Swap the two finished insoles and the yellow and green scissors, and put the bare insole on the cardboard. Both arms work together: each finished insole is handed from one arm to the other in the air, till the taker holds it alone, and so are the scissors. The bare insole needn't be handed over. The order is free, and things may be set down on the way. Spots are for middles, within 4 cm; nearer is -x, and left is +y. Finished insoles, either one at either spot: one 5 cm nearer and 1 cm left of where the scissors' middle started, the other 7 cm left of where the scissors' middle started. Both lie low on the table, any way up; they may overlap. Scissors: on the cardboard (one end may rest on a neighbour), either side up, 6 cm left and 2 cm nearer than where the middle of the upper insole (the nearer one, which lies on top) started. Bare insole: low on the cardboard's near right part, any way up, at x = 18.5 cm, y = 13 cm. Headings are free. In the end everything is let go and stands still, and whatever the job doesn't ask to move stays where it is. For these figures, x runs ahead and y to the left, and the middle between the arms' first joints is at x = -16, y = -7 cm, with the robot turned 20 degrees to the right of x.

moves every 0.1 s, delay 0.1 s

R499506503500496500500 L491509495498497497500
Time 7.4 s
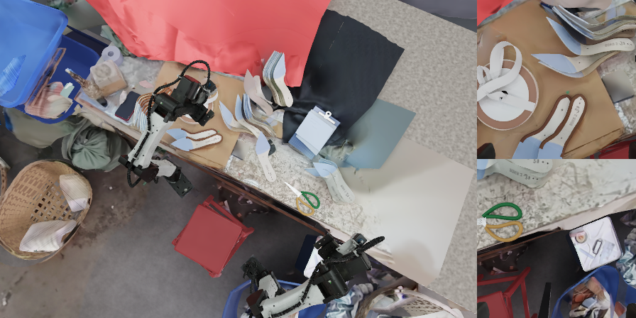C577 R589761230535588532568499427094 L470759360536587534568501427094

R498513507500492500500 L481519490495493494500
R497519510501488500500 L471521485494490490485
R497518513502485499500 L470512481496490486485
R496513516505483497500 L473506480497491484492
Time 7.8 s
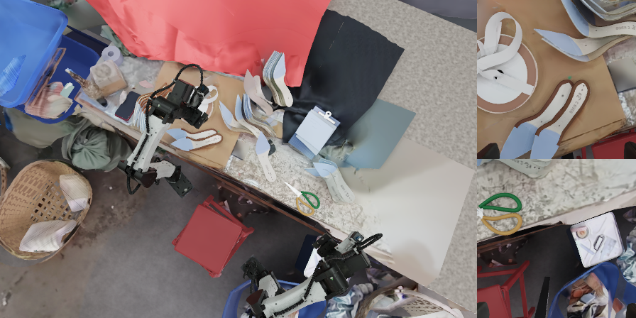C577 R588767230530591530572499430094 L462768357533590530575495434084

R496510518506482496500 L476507479496493484485
R495510519506481496500 L476510479495494485485
R495510519506480496500 L476512477495496485492
R494513520507479496494 L476513474499497486487
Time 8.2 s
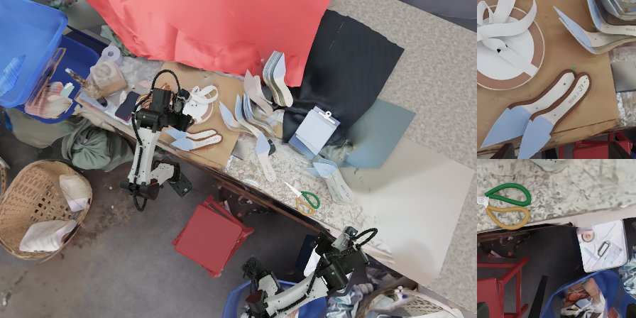C577 R588775233524591534581500441094 L449772353538587532584482449066

R493516522507478496494 L477513470504499488487
R493512520507480496500 L486509471506502490493
R493512522507478496490 L490509474512504496492
R493514525507476496490 L490511477516504501492
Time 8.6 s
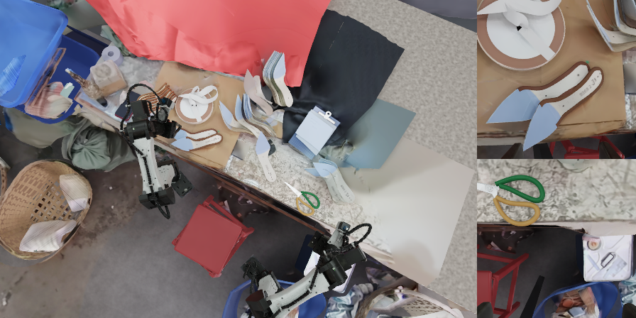C577 R587782236518590539589501455087 L437777348540583540589477460052

R491520526507474498482 L487519477517501506488
R491524526506474499486 L486522479516499509492
R494519522506479499493 L495518484511503507500
R494518522506480499486 L498521487504502502495
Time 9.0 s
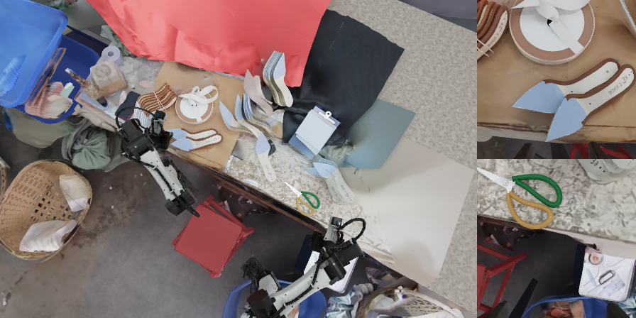C577 R586789240511589543597501474067 L429785342527579555594491467039

R493517522506479499486 L499528490498501497495
R492517522505480500492 L499529491497498494500
R491523522505478501489 L502526493494498489500
R490526523505476501489 L503522495492498485500
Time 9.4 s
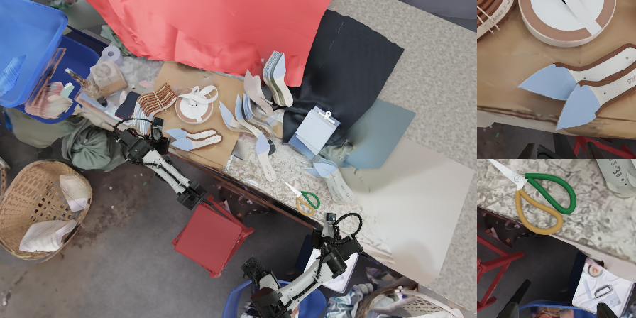C577 R585796244505589546599500490051 L425794339524581554596490473035

R489530524505474502487 L505520497490498480500
R488531526506473502492 L506519497489497478500
R488531526506473501493 L507516498489497477500
R487530525506473501500 L507513498489497477500
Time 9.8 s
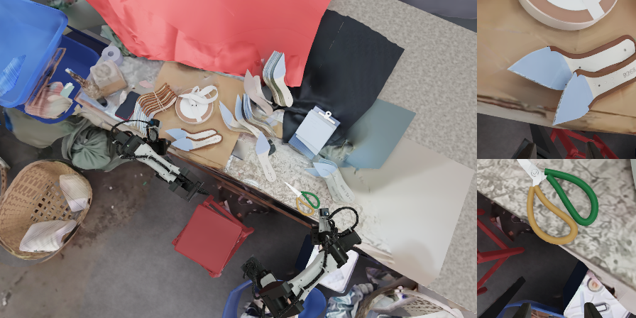C577 R584807249492589545599502514035 L424803337538582543593467481035

R488519519506479501500 L507507499494498483500
R488518517506481502500 L507504499495498484500
R488516516506482502500 L507503500495498485500
R487518516505482503500 L508503500495498485500
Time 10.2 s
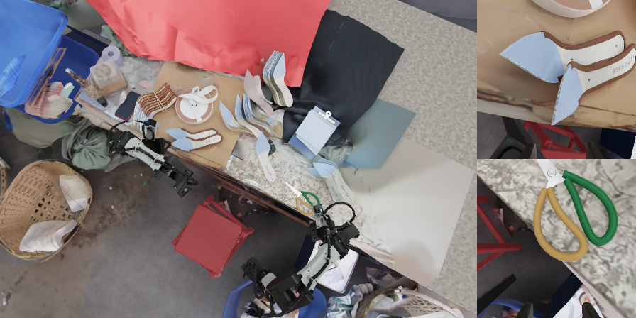C577 R584813253486588545595500530034 L424806337548580536587453487035

R487514514504486504500 L508501500496499487500
R488510512505488504500 L508501499497498488500
R489507512505489503500 L507501499498497490500
R489507512505489504500 L508502499498497489500
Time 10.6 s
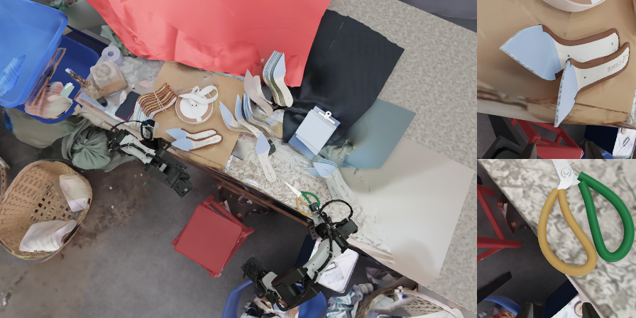C577 R583819255481588543591500541034 L423808337555577532583445491035

R489507512504490504500 L508502499498497489500
R490506512504490504500 L508501500498497489500
R491504512504491504500 L507500500498497490500
R491503512504491504500 L508500500498497490500
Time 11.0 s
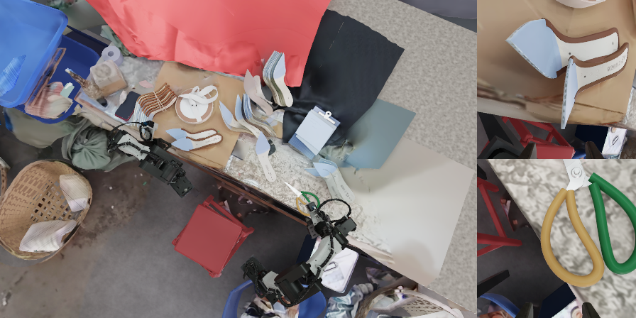C577 R582823256477588542588500548034 L423811336559575530579439495035

R492500512505493503500 L508498500498497491500
R493497511505494503500 L509497499499498491500
R493495510505496503500 L509495500499498492500
R493495509504497504500 L509494499500498493500
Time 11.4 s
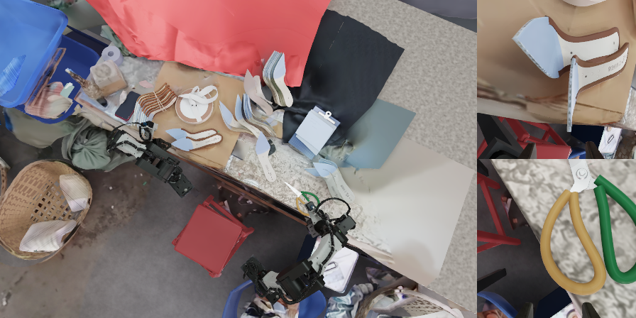C577 R582824257476588541586499551034 L423812337561574530578438496035

R493495509504497504500 L509494499500498493500
R493495508504497504500 L509493499500498493500
R493496507503497504500 L509493500500498493500
R494497504502498504500 L509494499500499494500
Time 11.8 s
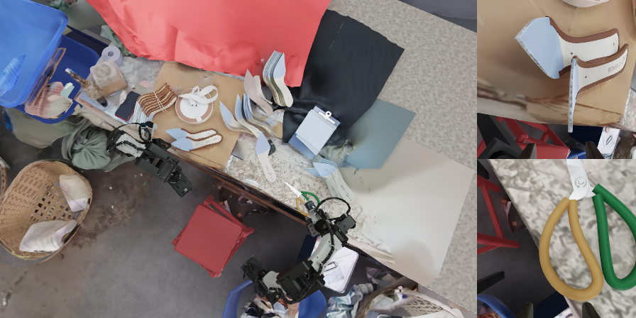C577 R582823259474586544585499553034 L423811337561573531577437497035

R495499501500499503500 L508494499499499495500
R496500498 L507496498499500496500
R496500497 L504497499
R497500497 L502498499
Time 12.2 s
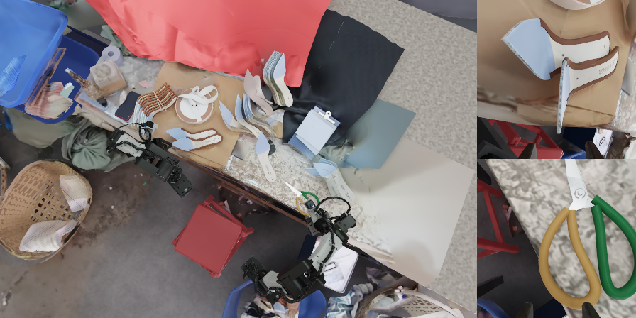C577 R581823260472585545584499554034 L425810337564571531575434498035

R498500498
hold
hold
hold
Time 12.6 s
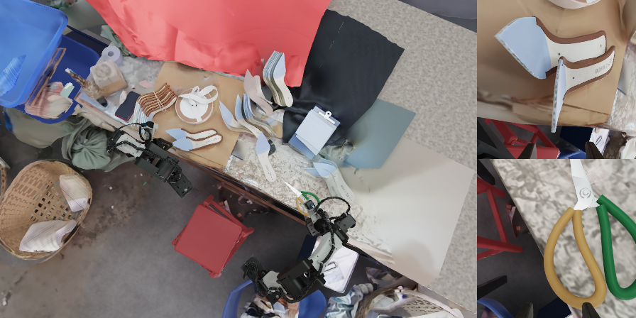C577 R580823260471585544584501554034 L425810336564570531574433498035

hold
R498506502
R496512505
R493519509500501499500
R493525510
R493528510500503499500
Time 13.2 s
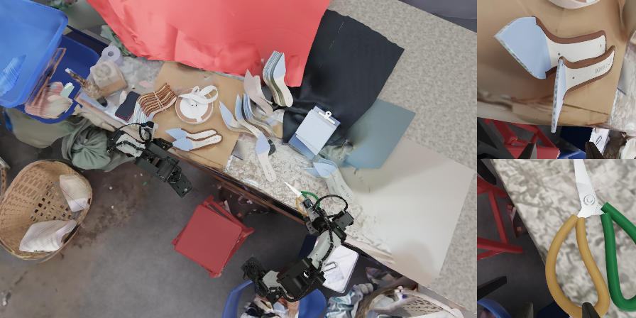C577 R577825262470585543583501556034 L425810336565570531574433498035

R496528511501504498500
R499525511501504497500
R500523510501504497500
R503519508501503497500
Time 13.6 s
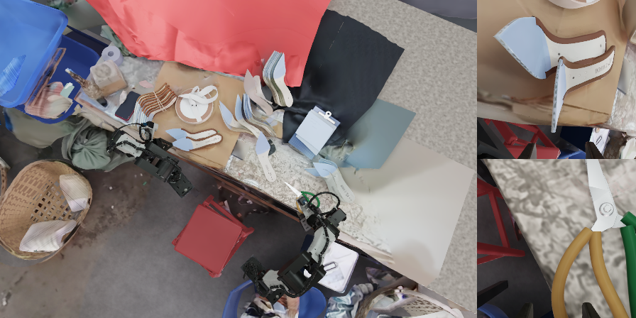C577 R574832265469585543583502555034 L425810336565570531574433498035

R503516506501503497500
R504512503500503497500
R503510500500503498500
R503508499500503498500
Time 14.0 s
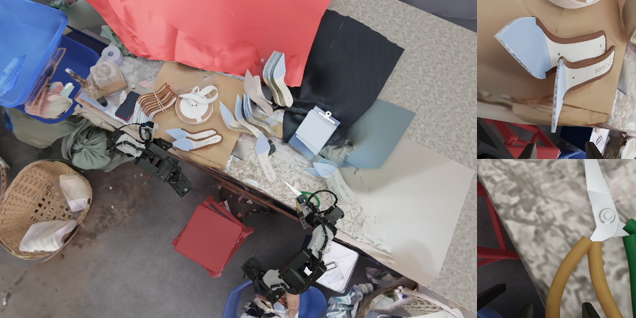C577 R574834266470585544584501555034 L425810336565570531574433498035

R503509498499503498500
R502509497499502498500
R502509497499502498500
R502507498
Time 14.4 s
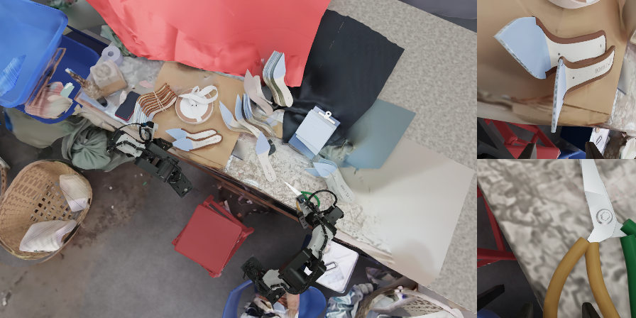C577 R574835266471585544584501554034 L425810336565570531574433498035

R503504499
R504503499500501498467
R503502499499501498467
R502503498499501499487
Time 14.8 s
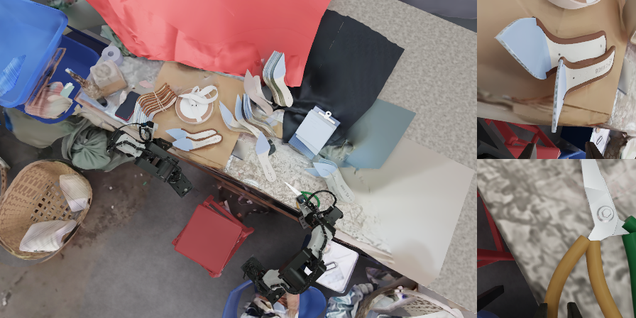C577 R575835267471585545585500553011 L425810337564570531574433498035

R501502497499500499493
R501502497499500499493
R501502497499500499493
R501492497
R501481497
R489473501499503499493
R478465505499506499493
R474462506500507499493
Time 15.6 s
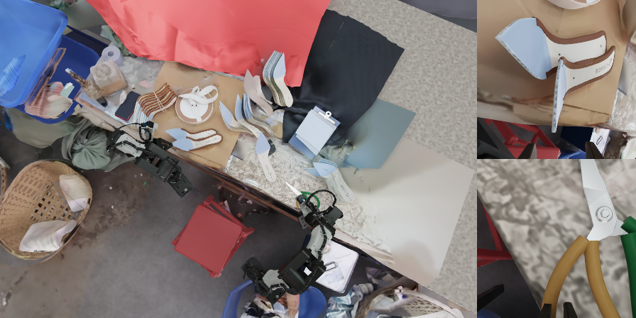C577 R574834267473586544585500552009 L425810337564570531574433498035

R467463509502508501493
R465469512503511501493
R460473513503513501493
R470475515505511500493
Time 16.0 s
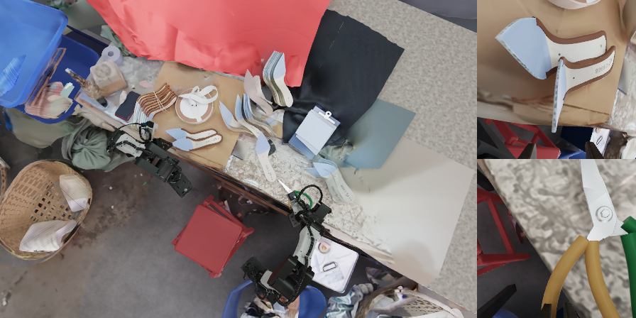C577 R559830267476588540589504545009 L425810336564570531574433498035

R475472521507512499493 L503505502
R477471526509514498493 L505509503501499501500
R469472528509514498493 L508513505
R475472525509511498493 L508512504
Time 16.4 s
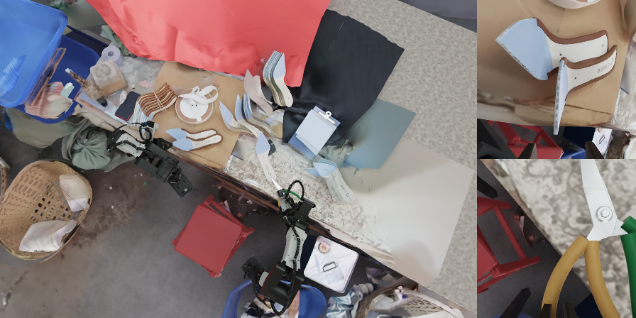C577 R548828270480589540593504537009 L426811337564571530575434496035

R478472528509513499493 L510513506502497500500
R478473531510515498493 L510513508503496500500
R471473534510515498493 L513515509504496499500
R477473531511512499493 L510511510504495499500
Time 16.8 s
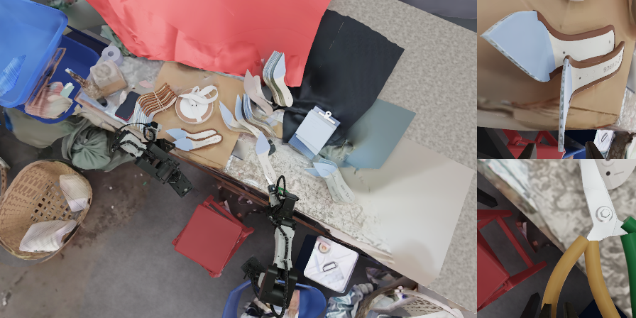C577 R537828274486590541596503528009 L428815337564572528575434496035

R480473533511514499493 L509509511504495499500
R479474537511515499493 L509508511504495499500
R472474542510515498493 L511509511503495499500
R477474541511512499493 L509508509503495498500
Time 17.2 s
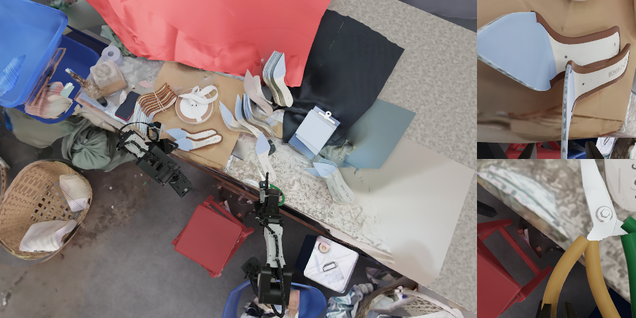C577 R527827278491590542598501519009 L431818338563572529576435496035

R479475544511514499493 L507506509503495498500
R479476545511515499493 L506505509503495498500
R472477549511516499493 L507505508503496498500
R477476542511512500493 L507503507503496498500
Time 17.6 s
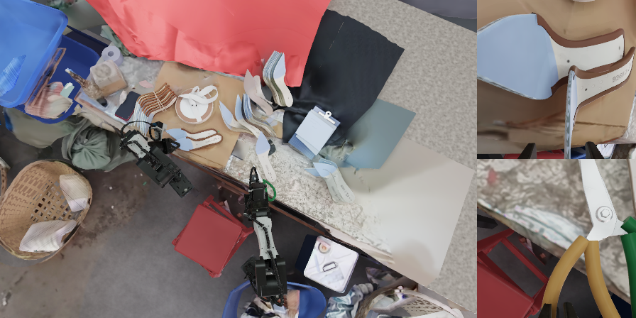C577 R519828285497590543600499509009 L432820339563572529576435496035

R480478541510513501493 L505501506503496498500
R481480544510514500493 L504500505504496498500
R478481545509514500493 L505500505504497498500
R472484544508513500493 L505500504503497497500
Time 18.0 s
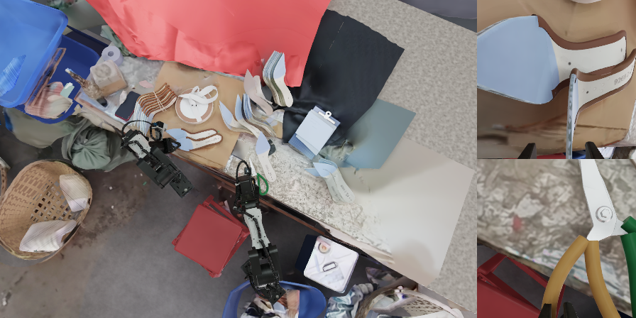C577 R511828294502589545600499499009 L432821340562572530576436497035

R473486542507514500493 L504500504503497498500
R482486536506512499493 L502499503502498498500
R484488534505512499493 L501500502
R484490533504513499493
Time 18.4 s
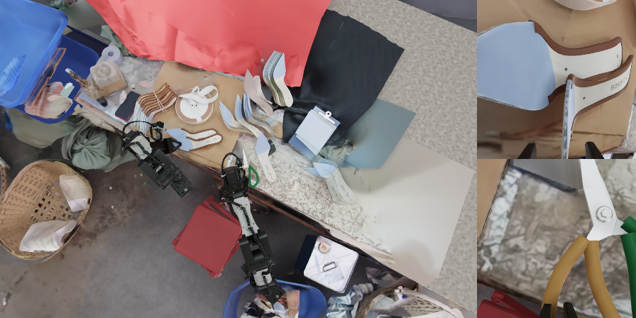C577 R501830304506588547599499488009 L433821341563570533575434497035

R481490536505513499493 L500500500500500500465
R480491534505512499493 L500500499499500500465
R485494526504510498493 L500500499499500500486
R491496522503509498493 L499501498
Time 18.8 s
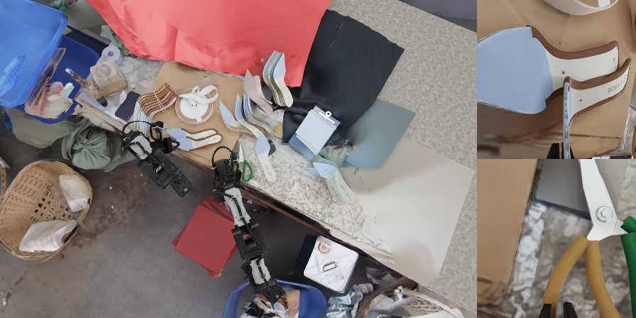C577 R494833313510587548598500480009 L433820341563569534574433498002

R497498516503507498493 L499502498
R501501511502505498493 L499502498
R502502506501503498493 L499493498500502499498
R501503505 L499485498500503497498
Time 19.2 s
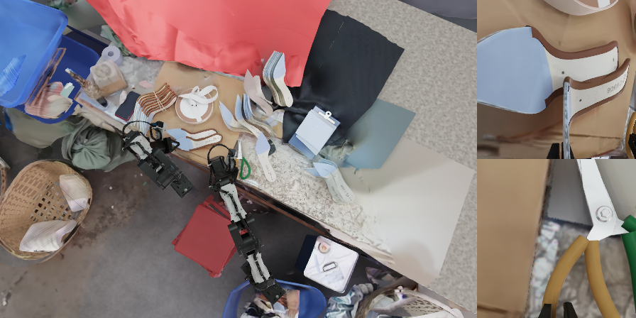C577 R492835317514586549596500473009 L433820341563569534574433498002

R500502504 L505476498500505495498
R500502504 L511469498500506493498
R500501504500500499523 L527471496497509493498
R499501504500500499523 L541475494496512494498
